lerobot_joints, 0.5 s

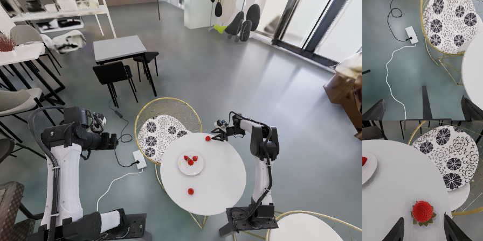R joints -6 136 99 -46 -62 -80, 474 -207 50, 15 88 -46, 98 -18 -2, 47. L joints 11 76 98 -84 7 10, 271 349 307, 48 -1 -88, 0 -100 1, 92. Camera -103 32 837, 68 -3 -74, -5 -100 -1
{"right_j1.pos": -5.7, "right_j2.pos": 136.0, "right_j3.pos": 99.3, "right_j4.pos": -46.3, "right_j5.pos": -61.8, "right_j6.pos": -80.2, "right_grip.pos": 51, "left_j1.pos": 11.4, "left_j2.pos": 75.8, "left_j3.pos": 98.2, "left_j4.pos": -84.5, "left_j5.pos": 6.8, "left_j6.pos": 10.5, "left_grip.pos": 100}

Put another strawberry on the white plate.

{"right_j1.pos": -2.8, "right_j2.pos": 138.0, "right_j3.pos": 94.8, "right_j4.pos": -34.8, "right_j5.pos": -61.3, "right_j6.pos": -74.7, "right_grip.pos": 52, "left_j1.pos": 11.4, "left_j2.pos": 75.8, "left_j3.pos": 98.2, "left_j4.pos": -84.5, "left_j5.pos": 6.8, "left_j6.pos": 10.5, "left_grip.pos": 100}
